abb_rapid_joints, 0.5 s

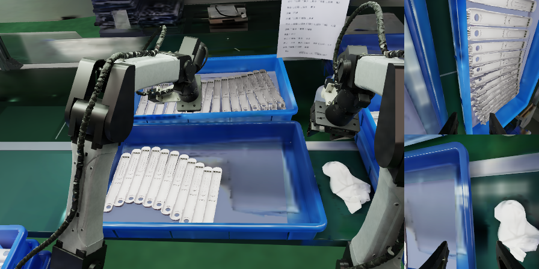R joints -5 97 73 -48 -12 1, 375 -251 153, 33 17 -93, -5 -98 -20, 56. L joints -20 126 103 -35 -11 -108, 529 83 140, 57 -2 -82, 82 1 57, 36. Camera -247 -25 701, 75 8 -66, 6 -100 -6
T_ROB_R: MoveAbsJ [-5.0,96.5,72.5,-47.5,-11.5,1.2], vmax, fine, tool0;
T_ROB_R: g_MoveTo 55.6;
T_ROB_L: MoveAbsJ [-20.4,125.6,103.3,-34.5,-10.8,-107.9], vmax, fine, tool0;
T_ROB_L: g_MoveTo 36.0;

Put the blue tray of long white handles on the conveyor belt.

Stop;
